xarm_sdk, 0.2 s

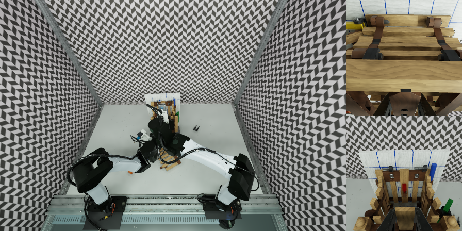R 352 -3 327, 97 5 -22, 6 -100 1, 22. L 357 23 208, 98 -19 1, -1 2 100, 28. Camera -113 -59 887, 63 1 -77, 0 -100 -1
right.set_servo_cartesian([352.5, -3.4, 327.0, 177.7, -77.3, 5.5])
right.set_gripper_position(204)
left.set_servo_cartesian([356.7, 23.2, 207.7, 89.4, 1.0, 79.1])
left.set_gripper_position(264)

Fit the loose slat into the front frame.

right.set_servo_cartesian([350.0, -6.2, 318.0, 174.0, -73.0, 9.4])
right.set_gripper_position(180)
left.set_servo_cartesian([356.6, 23.0, 207.7, 89.4, 1.0, 79.1])
left.set_gripper_position(239)
